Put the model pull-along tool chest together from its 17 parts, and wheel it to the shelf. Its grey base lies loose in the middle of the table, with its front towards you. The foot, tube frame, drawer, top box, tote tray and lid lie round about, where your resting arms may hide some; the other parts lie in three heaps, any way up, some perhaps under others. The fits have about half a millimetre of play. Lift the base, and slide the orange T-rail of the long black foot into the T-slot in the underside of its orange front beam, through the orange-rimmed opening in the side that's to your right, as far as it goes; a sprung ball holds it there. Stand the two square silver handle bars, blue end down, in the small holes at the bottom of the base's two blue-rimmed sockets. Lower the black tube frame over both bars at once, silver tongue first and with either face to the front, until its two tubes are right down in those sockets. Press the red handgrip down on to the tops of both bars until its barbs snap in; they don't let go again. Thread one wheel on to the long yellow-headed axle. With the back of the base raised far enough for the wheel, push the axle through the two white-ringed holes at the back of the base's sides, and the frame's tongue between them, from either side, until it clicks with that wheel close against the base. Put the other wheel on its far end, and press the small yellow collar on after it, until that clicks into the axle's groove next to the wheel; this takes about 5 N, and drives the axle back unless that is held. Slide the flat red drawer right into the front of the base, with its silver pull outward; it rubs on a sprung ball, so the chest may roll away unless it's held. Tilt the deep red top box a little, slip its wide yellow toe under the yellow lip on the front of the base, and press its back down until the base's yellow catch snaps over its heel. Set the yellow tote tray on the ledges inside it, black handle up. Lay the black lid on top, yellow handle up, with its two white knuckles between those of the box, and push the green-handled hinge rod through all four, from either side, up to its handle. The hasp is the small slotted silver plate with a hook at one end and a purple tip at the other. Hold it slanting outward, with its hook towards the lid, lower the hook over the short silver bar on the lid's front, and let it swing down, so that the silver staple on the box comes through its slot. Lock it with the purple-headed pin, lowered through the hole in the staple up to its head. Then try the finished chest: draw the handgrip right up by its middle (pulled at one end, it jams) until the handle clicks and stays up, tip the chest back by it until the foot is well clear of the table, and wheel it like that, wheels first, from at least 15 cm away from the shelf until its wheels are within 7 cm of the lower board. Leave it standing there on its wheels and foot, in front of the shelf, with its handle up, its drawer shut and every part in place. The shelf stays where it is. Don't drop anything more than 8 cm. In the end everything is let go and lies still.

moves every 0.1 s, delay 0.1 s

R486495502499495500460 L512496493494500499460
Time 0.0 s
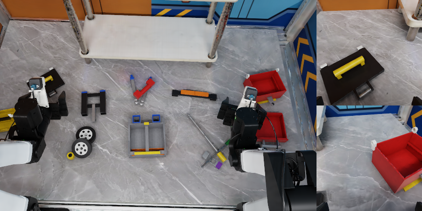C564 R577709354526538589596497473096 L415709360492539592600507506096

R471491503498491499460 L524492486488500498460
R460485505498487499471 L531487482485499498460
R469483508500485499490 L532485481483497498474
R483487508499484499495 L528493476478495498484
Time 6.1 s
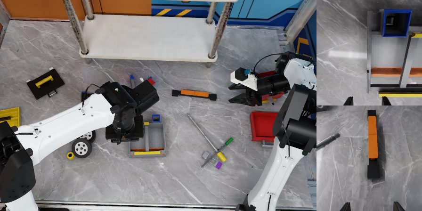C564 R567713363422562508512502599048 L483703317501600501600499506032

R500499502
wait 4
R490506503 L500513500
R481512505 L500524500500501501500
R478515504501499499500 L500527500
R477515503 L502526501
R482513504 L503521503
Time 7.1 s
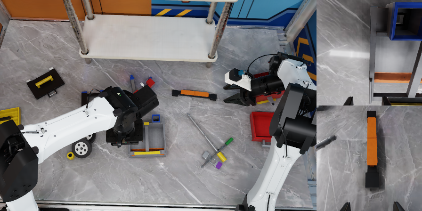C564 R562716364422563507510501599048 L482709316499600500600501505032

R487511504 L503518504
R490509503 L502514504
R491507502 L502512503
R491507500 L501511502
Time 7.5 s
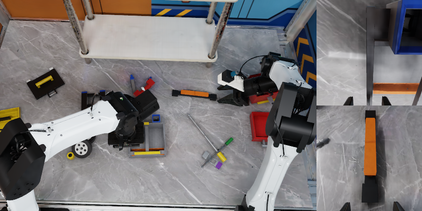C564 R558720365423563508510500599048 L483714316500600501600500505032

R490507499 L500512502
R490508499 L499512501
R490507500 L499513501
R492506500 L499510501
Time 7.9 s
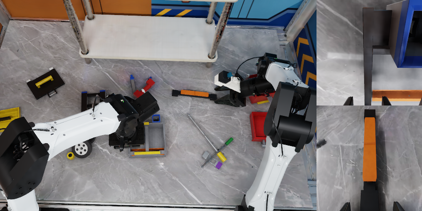C564 R556722366423563508510500599048 L483717316500600501600500505032

R494504499 L500507501
R496503498 L499504501
R496503497 L499503501
R496503497 L498503500
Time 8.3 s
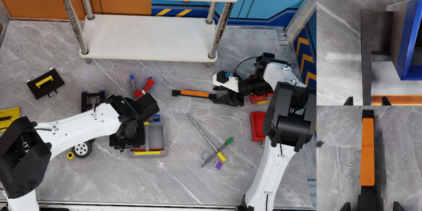C564 R555722366423563509511499599048 L484718317501600501600499505032

R497503496 L498503500
R497501497 L498503500
L498502500
hold
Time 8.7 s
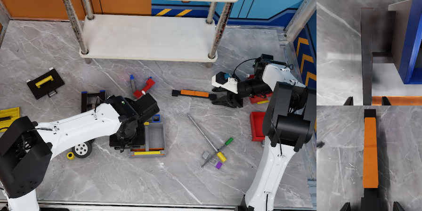C564 R554723365423563508511501599048 L484719316500600501600500505032

hold
hold
hold
hold
R501499500500500499460 L500500501500500500468
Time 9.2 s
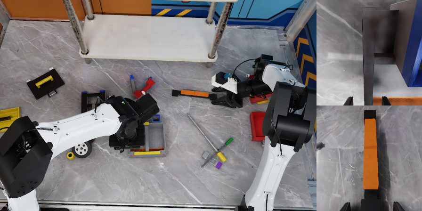C564 R554723365422562508511501599048 L483719316500600501600500505032

R501499500500500499460 L500500501500500500468
R502499501500500499481 L500500501500500500488
R502499501500500499489 L500500500500500500494
R502499501500500499489 L500500500500500500494
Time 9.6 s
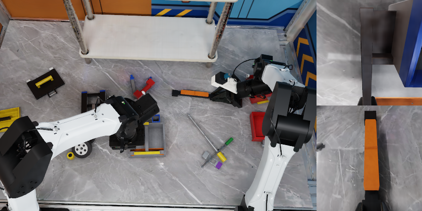C564 R554723365422562508511501599020 L483719316500600501600500505007

R502499501500500499489 L500500500500500500494
R501486499 L500487500
R501474498 L499474500
R500472484 L497463510500503500494
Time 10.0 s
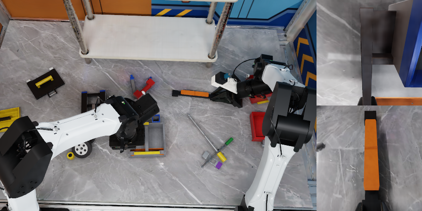C564 R554722365423563508511501599020 L483719316499600501600501505007

R498474472501499501490 L496454521501506499494
R496482465 L497456525501507498494
R496493461498498502490 L495470517501505499494
R497500459499497502490 L495485505499504501494
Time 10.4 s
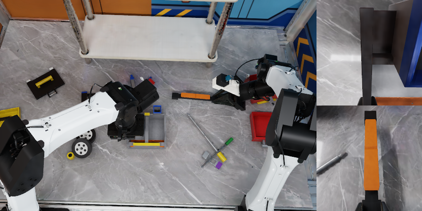C564 R553714357424564508510500599020 L483708322500600502600500500007

R497503457499497502490 L497493497498503501494
R498502457501498502490 L500493499
R499500460503498502490 L503491501
R499500461503498502490 L504491502
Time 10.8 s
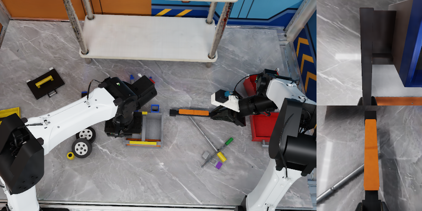C564 R551715341423564503507504600020 L481708322497600500600503498007

R499501462503498502490 L505491503
R499502462503498502490 L505492502
R499502464502498501490 L503494501
R499501474502498501490 L501497499
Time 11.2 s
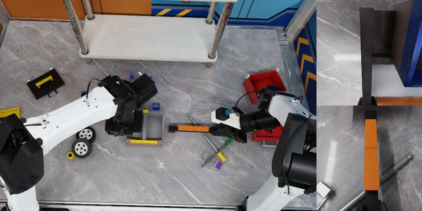C564 R550715328423564502505503600020 L482706323498600501600502497007

R496501480502498502490 L501497499
R493502483 L501497499
R491502483 L501497500
R491500486 L501497500
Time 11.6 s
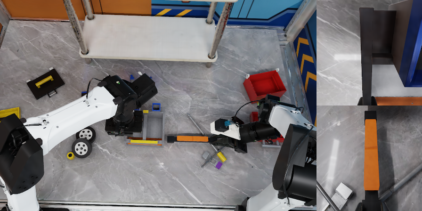C564 R549715320423564501503502600020 L482706322499600500600501497007

R494500493 L501497500
R492500497 L500498500
R490500499 L500498501
R487500498499500503490 L500498501
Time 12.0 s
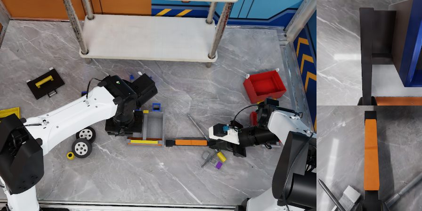C564 R547715318424565502502500600020 L482706322499600500600501497007

R487499499499501503490
R488499500499501503490
R490499501498502503490
R492499500498502504490
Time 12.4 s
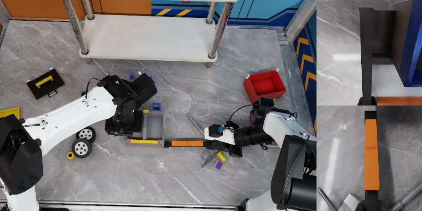C564 R544715318424565501501499600020 L482706322499600501600501497007

R494499500498502504490
R495499499498501504490
R495499499499501504490
R496499499499501504490
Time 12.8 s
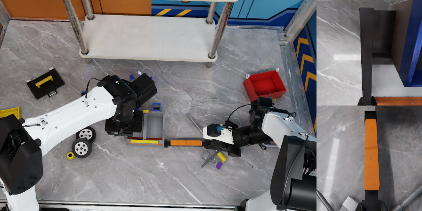C564 R544715318424565501502500600020 L482705322499600501600501497007

R496499499499501504490
R496498500499501504490
R496498500499501503490
R497499500
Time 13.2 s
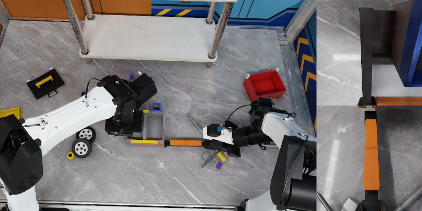C564 R543715318423564502502500600020 L482705322499600501600501497007

hold
hold
hold
hold
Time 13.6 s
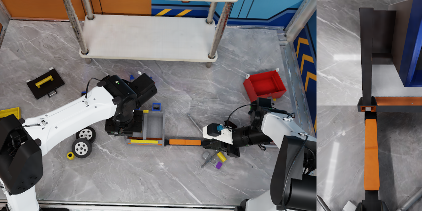C564 R543714318422563502503500600020 L482705322499600501600501497007

hold
R498501499499500501490
R495501498
R494500498
R493500498499501502490
R493498499
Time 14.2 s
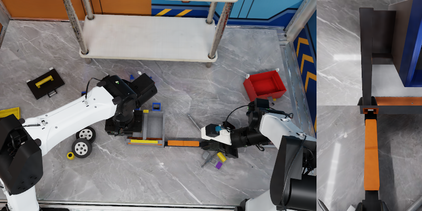C564 R541715317422562501502502600020 L482705322499600501600501497007

R494497500500501502490
R496496501
R498496503
R500496503
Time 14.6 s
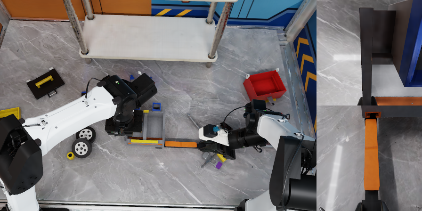C564 R539715316421561500503504600020 L482705322500600501600500497007

R500497502
R500497502
R500497502
R500497502
R500497501
hold
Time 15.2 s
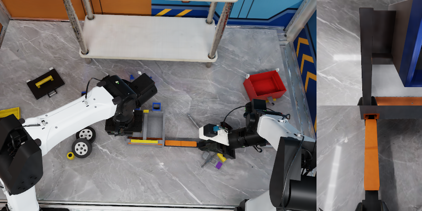C564 R539715317420561501503503600020 L482705322500600501600500497007

hold
hold
hold
R497500500
R494500500
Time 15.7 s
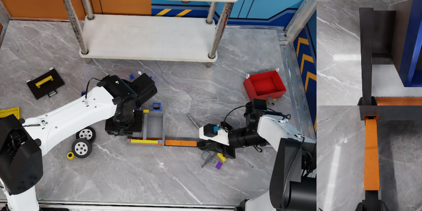C564 R539714317420561501503502600020 L482705322500600501600500497007

R493500500
R493499501
R492499501
R492500500
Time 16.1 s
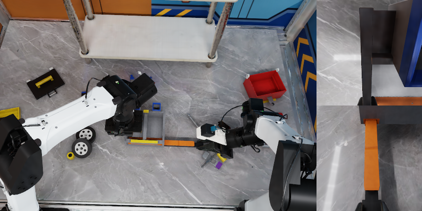C564 R537714317421561501503502600020 L482705322499600501600501497007

R495500500
R498500500
hold
hold
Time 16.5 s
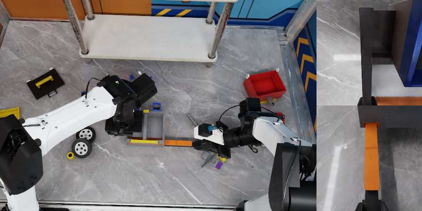C564 R536714317421561501503502600020 L482705322500600501600500497007

R493500500
R486499500500500501490
R481499501
R480499501
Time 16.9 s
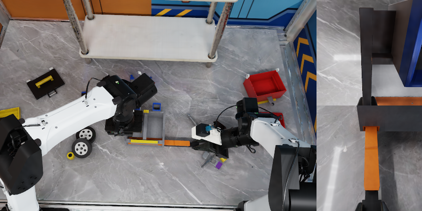C564 R533714317421561501503502600020 L482705322500600501600500496007

R479498501499501502490
R479498502
R479498502500501503490
R479497503
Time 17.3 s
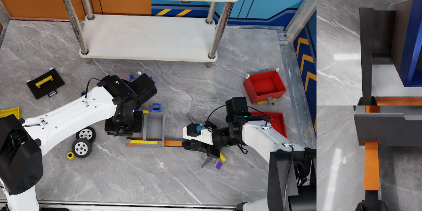C564 R527714317420560500502502600020 L482705322499600500600501497007

R479497503
R478496503
R477496504501500503490
R477495504502500503490
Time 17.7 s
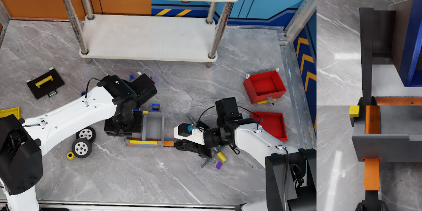C564 R520714316420560500503504600020 L481705322498600499600502497007

R478496504502500503490 L502500502
R480496504502500503490 L502500502
R483495504502500503490 L502500501
R488496504502500503490 L502500502
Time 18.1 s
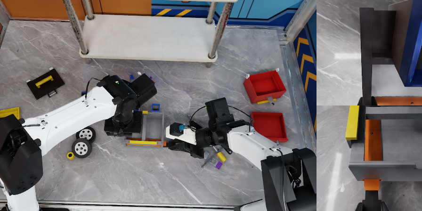C564 R515714316420560500503504600020 L481705322498600499600502497007

R489496504503499503490 L502500501
R488495504503499504490
R486495504503499504490
R485495503503499504490
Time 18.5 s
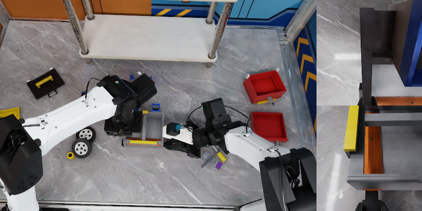C564 R513714317420560501504504600020 L481705322498600500600502497007

R486495503502498504490
R489495503502498504490
R492495503502498504490
R492495503502498504490
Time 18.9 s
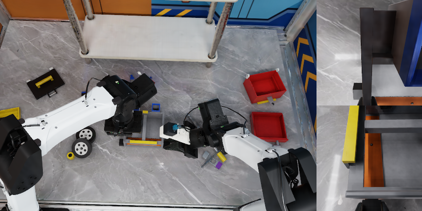C564 R511714317420559501504504600020 L481705322498600500600502497007

R492495503502498504490
R492496503502498504490
R493496503502498503490
R495496502502498503490
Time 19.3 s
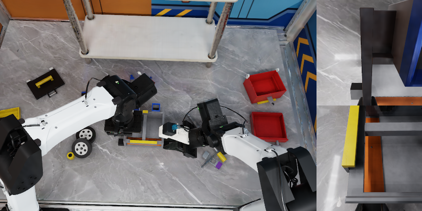C564 R510714317419559501504503600020 L481705322498600500600502497007

R496495502501499502490
R496495501
R497495501
R497495501
R497496501
R498498501501499501514
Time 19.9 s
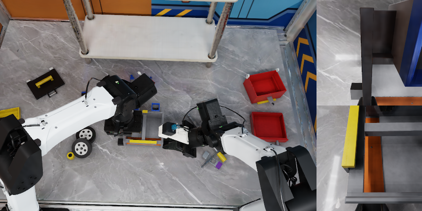C564 R510714317419559501503503600020 L481705322498600501600502497007

R499499500500500500512
R500500500500500500509
hold
R510495502 L500501499
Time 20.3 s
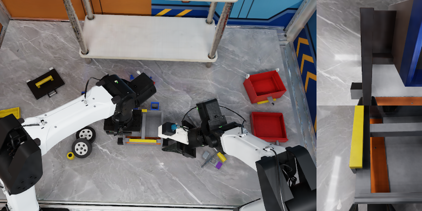C564 R509714317419558500503503600031 L481705323498600501600502498007

R518490502
R529483502500501499500 L499501499500501501494
R535478500 L496502499
R531481497502500497500 L492502496499501505494
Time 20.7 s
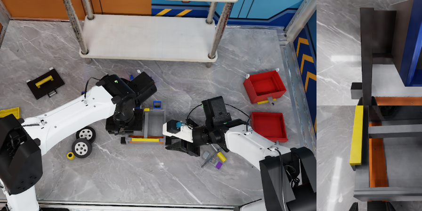C564 R513710318417555500503504600031 L483705324503600502600497498007

R526496493499501494500 L489503494498501506494
R520512489496502491500 L486504492497501507494
R518517492495503490500 L485511493492501507494
R516517495496503490500 L486517494488501506494
